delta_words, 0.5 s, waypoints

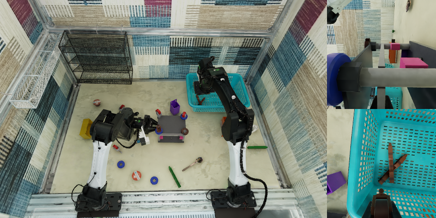R 213 821 689, -5 92 38, 99 0 12, 19. L -3 901 514, 99 0 -16, 0 100 1, 6. Camera 982, 1 82 57, 100 -1 0

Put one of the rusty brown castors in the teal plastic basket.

R right 7 down 14 away 12 tipaway 1 cw 1 open 15 L right 1 down 7 away 1 tipnear 2 ccw 2 tipleft 1 close 6
